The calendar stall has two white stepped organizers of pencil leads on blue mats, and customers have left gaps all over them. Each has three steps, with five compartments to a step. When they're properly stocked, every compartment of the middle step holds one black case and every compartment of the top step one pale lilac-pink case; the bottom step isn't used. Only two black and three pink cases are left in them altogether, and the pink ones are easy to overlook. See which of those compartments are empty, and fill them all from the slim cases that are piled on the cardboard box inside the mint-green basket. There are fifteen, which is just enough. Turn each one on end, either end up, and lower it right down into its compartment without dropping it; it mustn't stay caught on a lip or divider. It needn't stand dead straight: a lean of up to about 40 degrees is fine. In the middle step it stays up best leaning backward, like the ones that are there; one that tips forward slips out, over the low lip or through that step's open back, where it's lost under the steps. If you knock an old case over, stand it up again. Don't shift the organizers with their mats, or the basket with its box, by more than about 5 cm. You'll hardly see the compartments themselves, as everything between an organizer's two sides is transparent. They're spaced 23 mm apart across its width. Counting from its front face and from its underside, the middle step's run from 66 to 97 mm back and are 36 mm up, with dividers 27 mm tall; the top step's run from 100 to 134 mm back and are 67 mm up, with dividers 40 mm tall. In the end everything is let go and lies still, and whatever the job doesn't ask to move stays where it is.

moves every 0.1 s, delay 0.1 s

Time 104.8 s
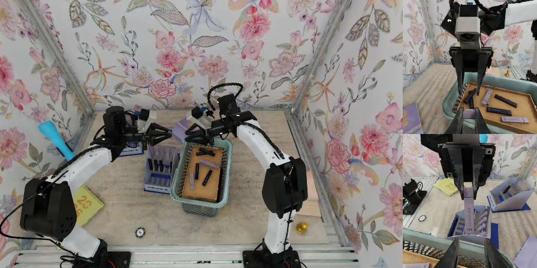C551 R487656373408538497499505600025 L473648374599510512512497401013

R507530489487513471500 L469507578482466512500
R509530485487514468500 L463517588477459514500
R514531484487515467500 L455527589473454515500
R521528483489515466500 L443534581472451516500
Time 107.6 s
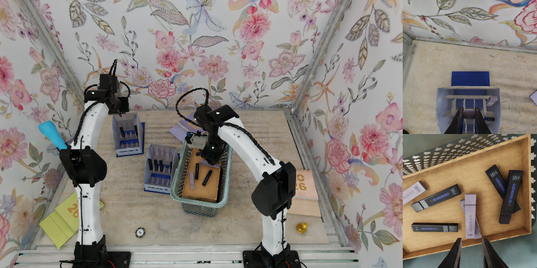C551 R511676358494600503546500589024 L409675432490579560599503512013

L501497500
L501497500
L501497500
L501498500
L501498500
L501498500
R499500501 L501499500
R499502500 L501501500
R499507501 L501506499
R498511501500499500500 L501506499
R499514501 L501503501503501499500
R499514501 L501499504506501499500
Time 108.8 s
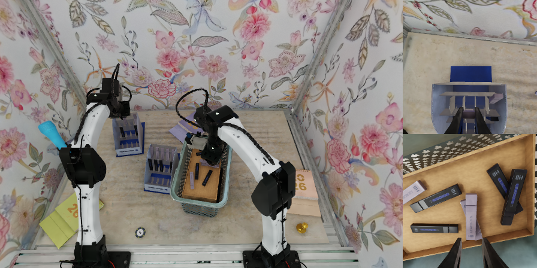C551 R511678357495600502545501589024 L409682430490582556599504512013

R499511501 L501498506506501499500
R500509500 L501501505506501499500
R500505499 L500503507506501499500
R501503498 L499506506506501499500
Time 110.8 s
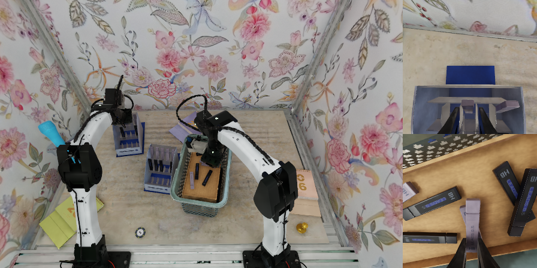C551 R511682357494600502545500589013 L409691431491580560599502512022

R499499501500500500505 L500496501
R499496501 L500492501
R499494501 L501488501
R499482501503500502500 L504477494501502500500
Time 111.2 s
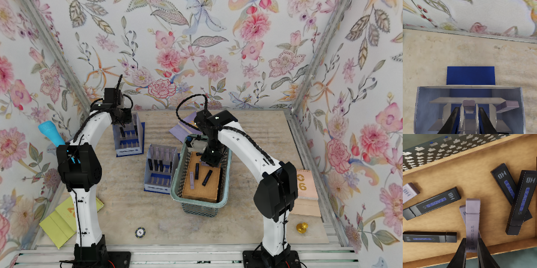C551 R511680358493600504545499589013 L408689431491579561599502512022

R500472500505500503500 L508470487501503499500
R494463501507498509500 L526466481503512494513
R489455502509497515500 L543461479506520489513
R475465506507492523500 L563466477510531484507
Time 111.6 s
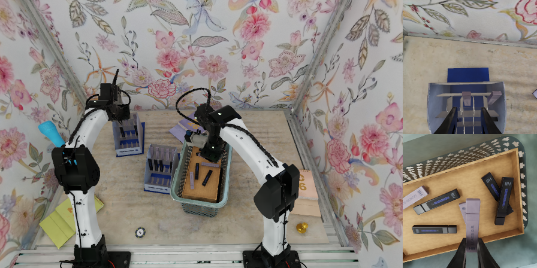C551 R509671359486599511544496590013 L412678427499577564600497505034

R463477510503487529500 L577474478512538481500
R454489517501483534500 L586478475515544480500
R447494524501480538500 L589474471519548480500
R445495526503477540500 L585468460522549480500
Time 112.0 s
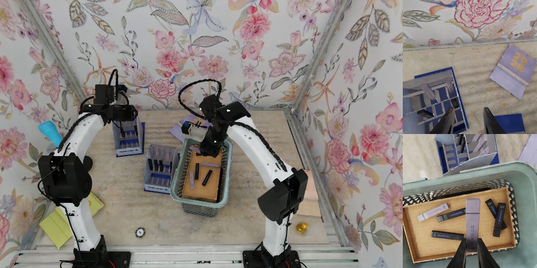C551 R499663362457590510532504595013 L432671418536566566593480469034

R446497525504475540500 L580459452526550479500
R453494523505474539500 L574455441528550479500
R459488521508475540500 L569454432530551480500
R470487516508479533500 L560459421530551481500
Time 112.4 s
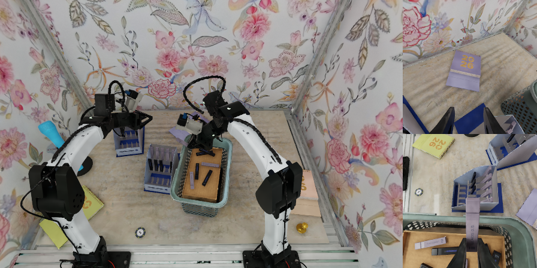C551 R486661369427568501508507599013 L452660402574542553565476428034

R478489511507483527500 L552463414531551481500
R485494507504489518500 L544472419527545483500
R490500504501493511500 L539479427524539485500
R495506504499496506500 L538487451517528490500
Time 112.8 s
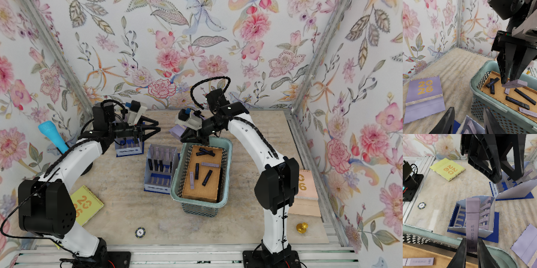C551 R482656370415552495494500600013 L465651379596517524525490404034

R497509504498498504500 L537494470511519493500
R498511505498499503500 L531499486506511496500
R498512505497499502500 L524506493502506498500
R499510505 L514510498498503499500
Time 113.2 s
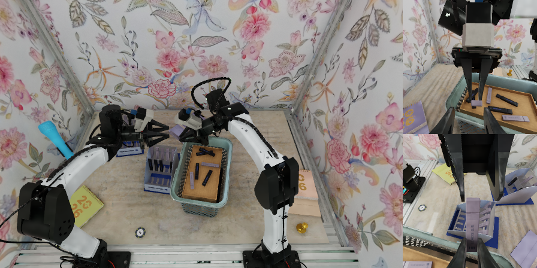C551 R481657371414550494493500600013 L474646371599509510510503401034

R499506503 L508514501496501500500
L506516502495501500500
R500498499 L506517502494501501500
R500498499 L506517502494501501500
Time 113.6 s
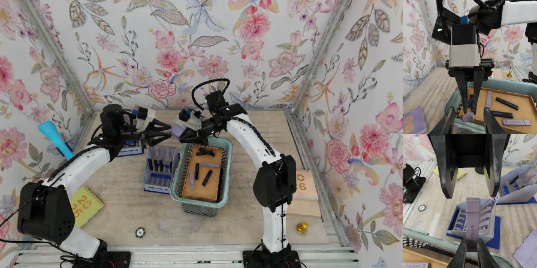C551 R481659372413549492492502600013 L475645371599508510509504401034

L505518502494501501500
L505517502494500501500
L503512501496500501500
L502504501
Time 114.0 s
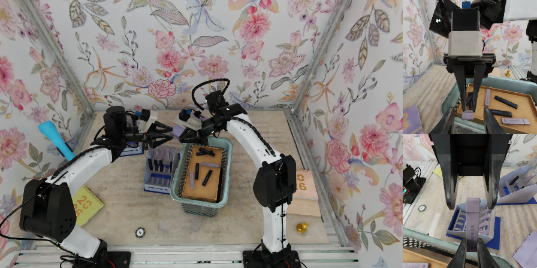C551 R481659372413549492492502600013 L476649371599510508509499400034

hold
hold
hold
L500499500500500500475
L500499500500500500475
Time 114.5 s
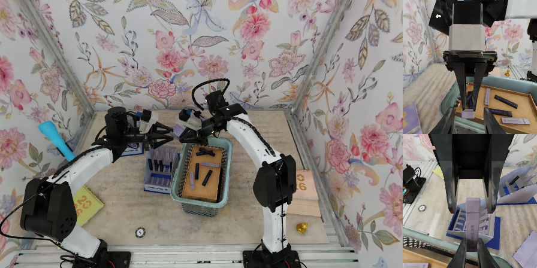C551 R481659372413549492492502600013 L476650371599510509509499400022

L500499500500500500487
hold
hold
hold
R500499500500500500522 L500499500500500499505
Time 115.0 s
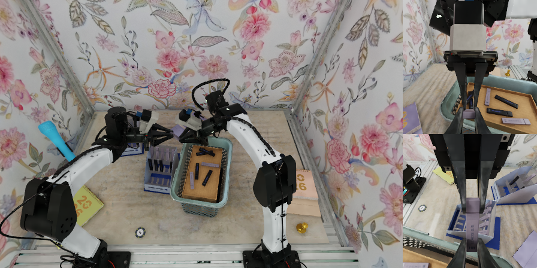C551 R481659372413549492492502600013 L476650372599510509509499400013

R500499500500500500522
R500499500500500500514
hold
hold
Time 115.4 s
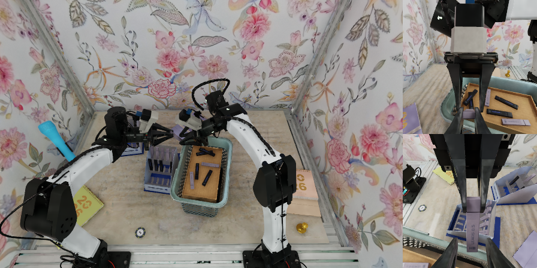C551 R481659372413549492492502600034 L476649372599509509509499400012

hold
R505497500 L500502499
R509494501 L500502499
R516494502500502497500 L495501499
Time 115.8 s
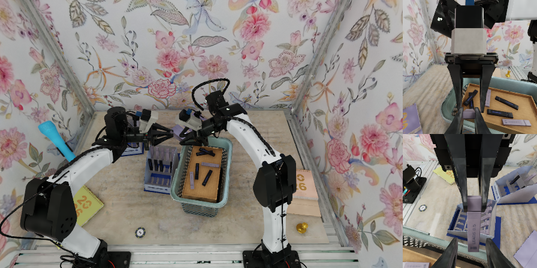C551 R481659371414550492492503600034 L476649372599509509509499400012

R521493503499504494500 L490500499
R522502502497507488494 L482499511498495502500
R522511501495510482494 L475499523495490504500
R522519500494513478500 L470500550490479507500
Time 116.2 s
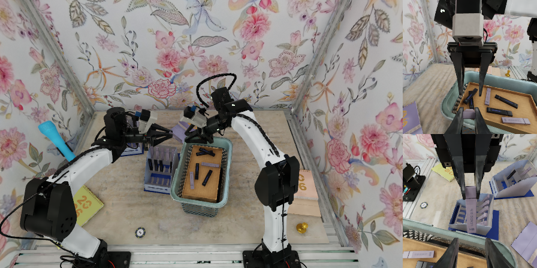C551 R487657372417556495498505600028 L473650373599511512512496401012

R524522500493515475500 L470500572486470510500
R526521500494516474500 L466508584482462513500
R528517499495516474500 L460517586478457515500
R529515497496516473500 L449523581477454516500
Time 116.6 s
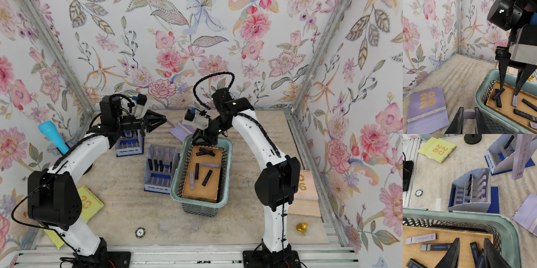C551 R494664373432573501514511598028 L466649396590523538542488410012

R530513495496516473500 L441526576477453516500
R533510495497517473500 L432528566477452516500
R536508495498517473500 L426529559478452517500
R536508495499516474500 L420528548479452517500
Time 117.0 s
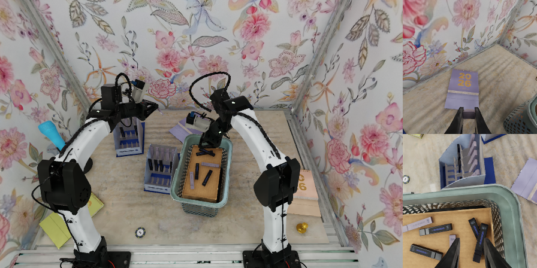C551 R502668372452588506530510595028 L451655419562544565577482439012

R535507495500515476500 L415527539481452518500
R528511495501512481500 L411526527482452519500
R522514496502509486500 L408524518483452520500
R514516496502505490500 L408522507484454521500
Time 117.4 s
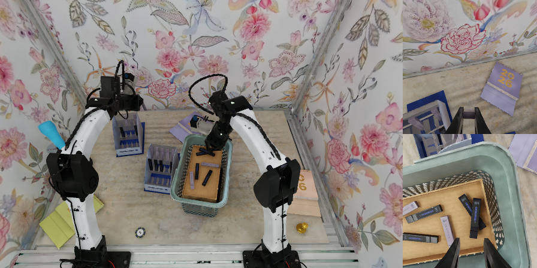C551 R511672370471595508543506590028 L430662432522562575598490480012

R507514501503503494500 L409520498485456521500
R502508504504501497500 L420524492486464518500
R500502504504501498500 L432527489487471515500
R500498503504501499500 L448530489488481510500
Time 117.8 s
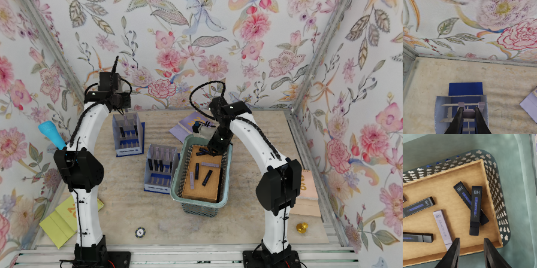C551 R512677369475597508544504590028 L409668433485571569599506515013

R500497502504501499500 L460529491491488506500
R500497501504500499500 L470519493495492504500
R500497500503500499500 L475513494497495503500
R500498500 L482501497500496503500
